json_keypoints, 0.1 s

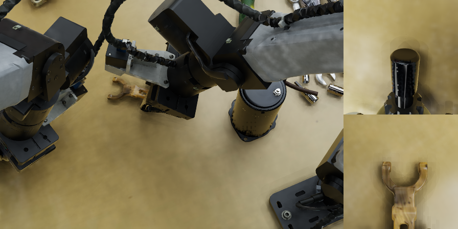R 246 -115 14, 30 47 -83, 83 -56 -1, 41. L 250 107 31, 13 41 -90, -92 -28 -26, 66. Camera -74 -15 758, 35 -15 -93, -39 -92 0
{"right": {"points": [210.6, -171.2, 114.4, 220.9, -98.4, 14.7, 271.4, -132.2, 13.8]}, "left": {"points": [233.8, 57.9, 139.0, 209.9, 95.1, 19.5, 289.2, 119.0, 41.8]}}

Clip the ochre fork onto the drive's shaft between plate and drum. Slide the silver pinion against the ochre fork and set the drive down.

{"right": {"points": [212.2, -170.6, 113.9, 225.6, -98.4, 14.5, 274.2, -132.6, 14.0]}, "left": {"points": [233.6, 60.9, 134.1, 209.5, 97.9, 14.6, 288.7, 121.7, 36.7]}}
